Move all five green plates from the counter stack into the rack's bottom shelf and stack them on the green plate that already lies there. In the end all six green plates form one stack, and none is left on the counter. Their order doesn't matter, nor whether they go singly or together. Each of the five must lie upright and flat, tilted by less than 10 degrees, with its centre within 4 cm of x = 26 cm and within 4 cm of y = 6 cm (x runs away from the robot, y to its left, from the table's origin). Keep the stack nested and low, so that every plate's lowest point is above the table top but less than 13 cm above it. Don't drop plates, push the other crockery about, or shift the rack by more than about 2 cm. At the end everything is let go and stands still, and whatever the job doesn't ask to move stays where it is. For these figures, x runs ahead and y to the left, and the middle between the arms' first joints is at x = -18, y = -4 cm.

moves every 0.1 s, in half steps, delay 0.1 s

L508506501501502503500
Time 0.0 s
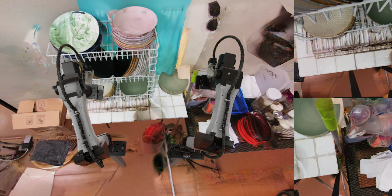C561 R579662363503588547600499494094 L438662349499589546600503496093

L517510501503506503500
L549530503511516511495
L573540507520522519495
L600554514529530525493
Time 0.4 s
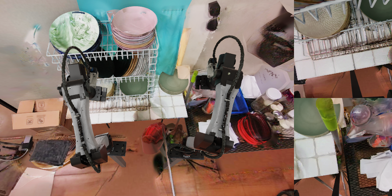C561 R579662363503588547600499494094 L447668349501588547598507483089

L605556529537528531495
L609558546543526531493
L609554556548522531495
L610550568551520528492
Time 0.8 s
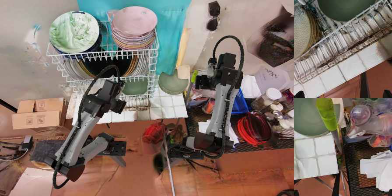C561 R579662363503588547600499494094 L469683348505582557585527454080

L616544575555522525494
L623542578555528525492
L632540579555534523495
L638538580556544526492
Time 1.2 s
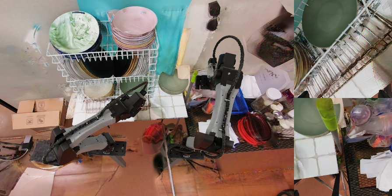C561 R579662363503588547600499494094 L489698355503572569566550445070

L643532582558550527494
L647530584557558528490
L651528585559562529493
L643520584559568529500
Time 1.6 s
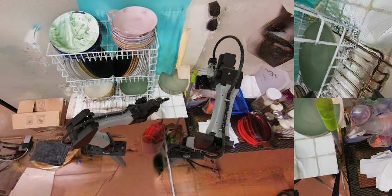C561 R579662363503588547600499494094 L509712365512560579536572440058

L637514581561570530500
L621502575557570528500
L605496570556570528500
L580484557549560523500
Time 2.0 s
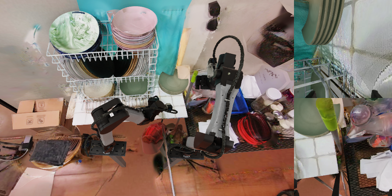C561 R579662363503588547600499494094 L525724375530548583500587450058

L567476548542554518500
L552468531534540508500
L543466522525528502500
L532468516519518497500
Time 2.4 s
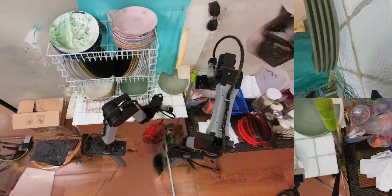C561 R579662363503588547600499494094 L530725379542540581481592465058

L525474513512512496500
L519478512509506495500
L514482513507504494500
L512484512505502493500
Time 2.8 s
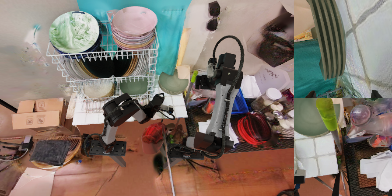C561 R579662363503588547600499494094 L531723379546538581479593469058

L512484512505502493500
L511486511505500493500
L511486511505500493500
L511486511504500495500
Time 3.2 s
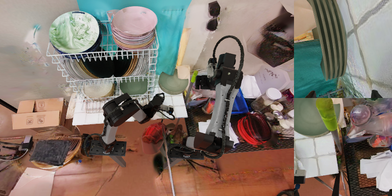C561 R579662363503588547600499494094 L532723380546537581480593469058

L511486511504500495500
L511486511504500495500
L511488511504500495500
L511488511504500495500
L511488511504500495500
L511486511504500495500
L511486511502500494500
L509486510502500494500
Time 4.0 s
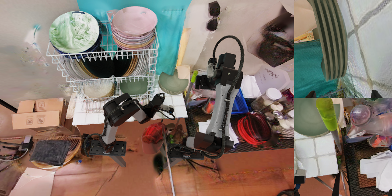C561 R579662363503588547600499494094 L532723380546537581480593470058

L507490509
L506490507
L506490507
L506490507
L505490509
L505490509
L506492507
L504494506
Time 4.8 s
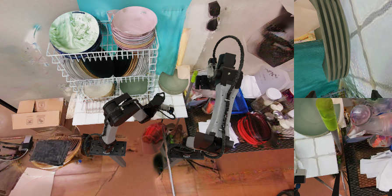C561 R579662363503588547600499494094 L532722380546536581480593470058

L504494506
L510498513
L516502520
L527508535
L534514547
L538514555
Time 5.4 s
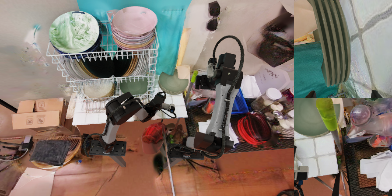C561 R579662363503588547600499494094 L535724385546536581481593469058

L538512555
L535508551
L533508546
L527510539
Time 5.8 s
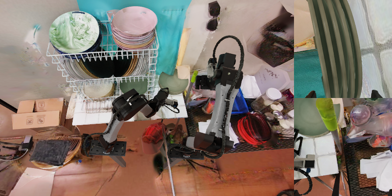C561 R579662363503588547600499494094 L541725394546533582483594471058

L522514535
L517516531
L516518529
L514514528
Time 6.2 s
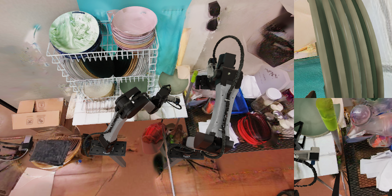C561 R579662363503588547600499494094 L545726399547533582483594471058

L515512526
L510510517499502502460
L506506511499502502460
L505494509503502499461
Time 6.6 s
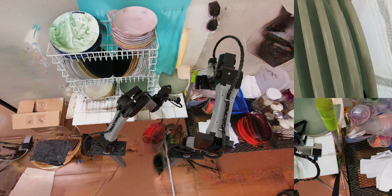C561 R579662363503588547600499494094 L547727402547533582483594472028

L499508502497502503472
L499506502497502501473
L499506502497502501474
L499506502497502501474
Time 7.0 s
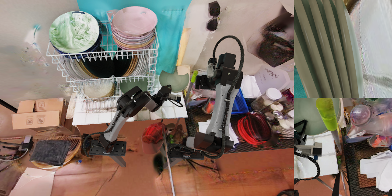C561 R579662363503588547600499494094 L546727402547534582482594471026

L502486505502502496490
L506464507507500494490
L510420513518500484490
L515374517526500474490
L516318520537498463490
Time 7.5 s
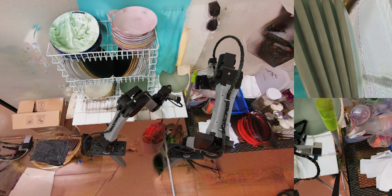C561 R579662363503588547600499494094 L546727402547534582482594471026

L519260523549498451490
L517220522553496446490
L513192521557496442490
L513180521558496440490
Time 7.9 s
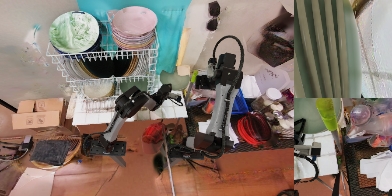C561 R579662363503588547600499494094 L546722402547534581481594472025

L513164521559496436490
L515174521560496434490
L515190521559496436490
L513218521556496439490
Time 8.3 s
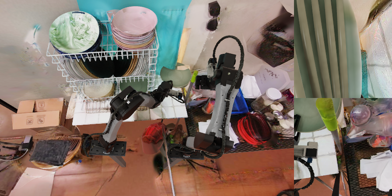C561 R579662363503588547600499494094 L547710402548530582483595475025

L510240517553496442490
L510250517553496442490
L510250517553496442490
L512244518556496439490
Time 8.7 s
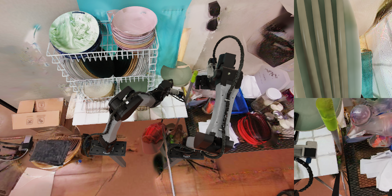C561 R579662363503588547600499494094 L547710402548532582482595474025

L511240520556496439490
L513240521557496437490
L513238521557496437490
L503250503555494436490
L492260488553494436490
L473268445554492434490
L457270412553490431490
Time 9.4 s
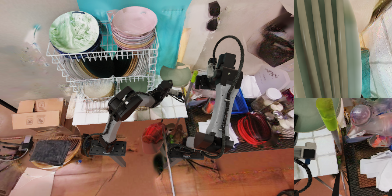C561 R579662363503588547600499494094 L543711399547533582481594473025

L464274385548488431490
L478272376543488429490
L494272376539488427490
L495286377532488429490
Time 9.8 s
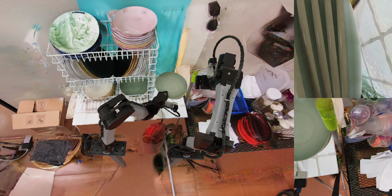C561 R579662363503588547600499494094 L537710374548535580477594473025

L483306380526492433490
L467332382518494441490
L433356396515496448490
L410368410511498453490
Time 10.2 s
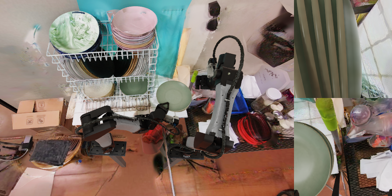C561 R579662363503588547600499494094 L534702349557531576479595477025

L378376438508492456490
L361382459507486457490
L347394481506472459490
L337412490502462464490
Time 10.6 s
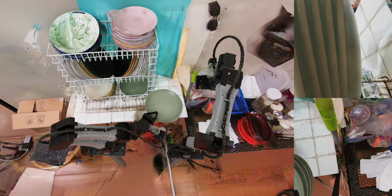C561 R579662363503588547600499494094 L513697337561531572479595476025

L340420500501450468490
L338424508500440470490
L349426528503432473490
L358410544509428467490
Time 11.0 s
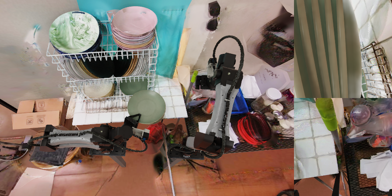C561 R579662363503588547600499494094 L491697332551536578480593470025

L384400570517426455490
L405394588525426450490
L429384602534434449490
L461380603544450451490
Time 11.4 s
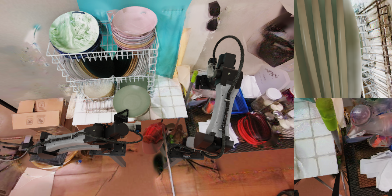C561 R579662363503588547600499494094 L474694343522534591494594467025

L492374601555476458490
L511354602565494460490
L517330605577510461490
L516304611591516460490
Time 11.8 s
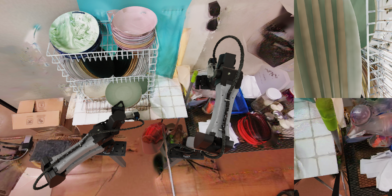C561 R579662363503588547600499494094 L470698356509534594493594467025

L517298620596520462490
L515294630599520466490
L525292643601522466490
L533290655602524469490
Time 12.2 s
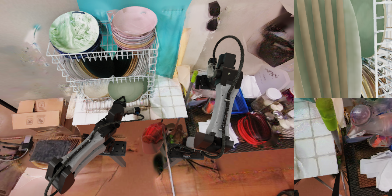C561 R579662363503588547600499494094 L471699365513532594493595469025

L542302663602524469490
L547314672601524471490
L549338672599524470490
L550360671597522471490
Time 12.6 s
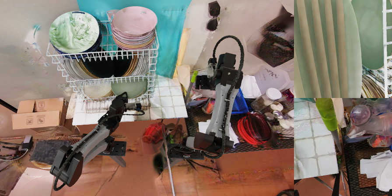C561 R579662363503588547600499494094 L474702372518531593492595470025

L544386658592520472490
L540410647590516471490
L537418635585514473490
L531426622581512473490
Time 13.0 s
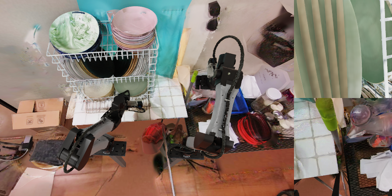C561 R579662363503588547600499494094 L477707378521533592491595469025

L528420618578512474490
L525414617575510475490
L521404615575510477490
L519390614573508476490
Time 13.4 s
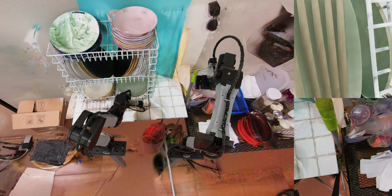C561 R579662363503588547600499494094 L477717383523536591490593466025

L517380609570506477490
L515384593562506481490
L511406552545504486490
L506438526527502492490
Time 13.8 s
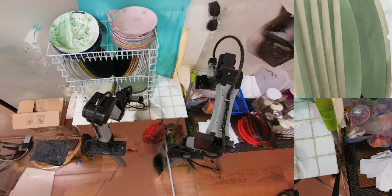C561 R579662363503588547600499494094 L478718394526528593492596473025

L507438525527502492490
L507438525527502492490
L507436525527502492490
L507438525525502491490
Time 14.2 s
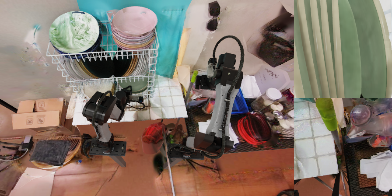C561 R579662363503588547600499494094 L478718394526527593492596474025

L507438525525502491490
L505438524525502491490
L505438524525502491490
L505438524525502491490
L508440523525502493508
L508442523524502495500
L507448520519502497514
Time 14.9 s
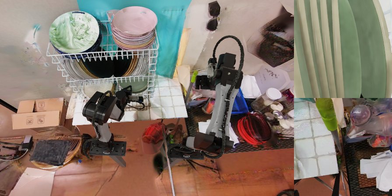C561 R579662363503588547600499494094 L478718394526527593492596474025

L507454520514500497500
L506460516508500497500
L502470510501500498493
L501474507496500500500
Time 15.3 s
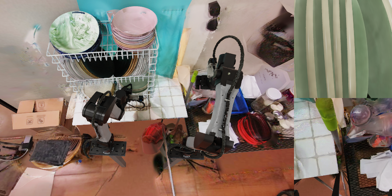C561 R579662363503588547600499494094 L479717395526528592491596474035

L501476507494500500504
L503472508493500501512
L502476510488500502509
L501482507486500503511
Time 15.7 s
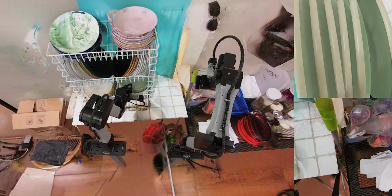C561 R579662363503588547600499494094 L479717395525536590488593466043

L501484507484500502508
L500486504484500502510
L501490503483500504506
L498488490484500502500
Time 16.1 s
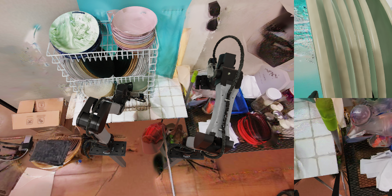C561 R579662363503588547600499494094 L479717396524545586486589457056

L494490478486500503500
L487492453488500502500
L482496434491500501500
L482488419496504500500
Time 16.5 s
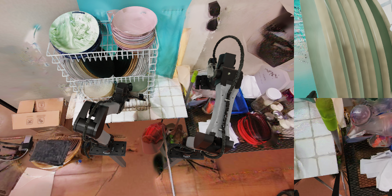C561 R579662363503588547600499494094 L477717391523551582484586451057

L483482411496506498500
L489474402496516498500
L494476396494526500500
L494484396490532502500
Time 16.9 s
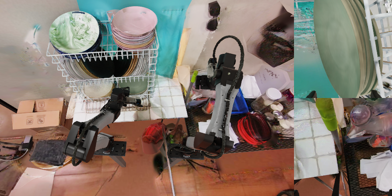C561 R579662363503588547600499494094 L475707378528546584484589457057

L498492397488534504500
L500504418488528504500
L502510438488522504500
L505522461488516504500
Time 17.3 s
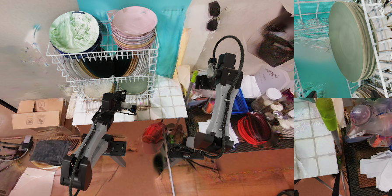C561 R579662363503588547600499494094 L473699367538542582479591463057

L506524474488512502500
L507516483491508501500
L505510487496506500500
L504508491
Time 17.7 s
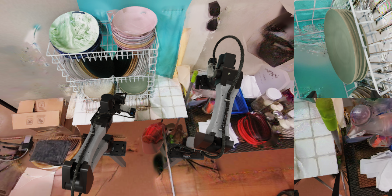C561 R579662363503588547600499494094 L473702365540546579477589460057

L504506491
L503506493
L503506493
L503506493
L503506493
L503506493
L503506493
L501506492
L501504492
L501506492
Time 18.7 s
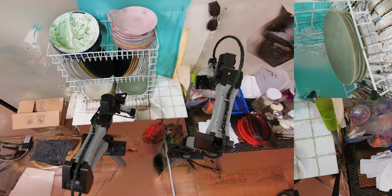C561 R579662363503588547600499494094 L473702365540546579476589460057

L502508494
L502508494
L502506494
L502506494
L502506494
L502506494
L502506494
L502506494
L502506494
L502506494
L502506496
